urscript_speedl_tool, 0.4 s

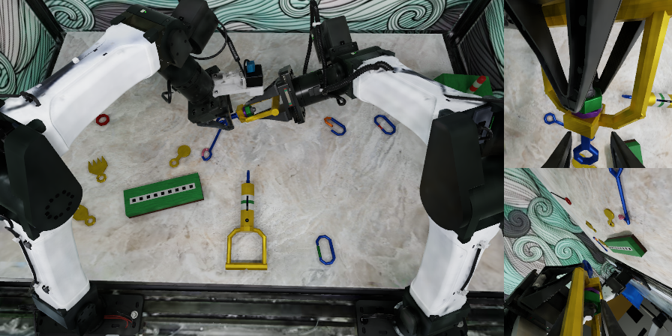R -2 535 380, -92 37 -10, 35 70 -62, 25. L -58 548 370, 44 90 -2, 9 -6 -99, 37. Camera 698, -2 91 42, 100 2 0

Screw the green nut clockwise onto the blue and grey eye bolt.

speedl(in_tool([0.000, -0.001, -0.001, 0.00, 0.00, 0.00]), a=5) # right
rq_move(255) # right
speedl(in_tool([-0.001, 0.000, 0.000, 0.00, 0.00, 0.00]), a=5) # left
rq_move(149) # left
